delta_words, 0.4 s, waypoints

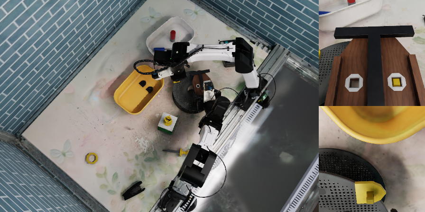R 81 1308 512, 1 100 0, -22 1 98, 36. L 206 1305 438, -17 48 86, 98 0 19, 84. Camera 1417, 0 96 27, 100 0 0

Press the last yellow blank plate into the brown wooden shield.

R left 1 down 23 away 1 tipleft 1 open 1 L right 0 tipaway 0 close 41
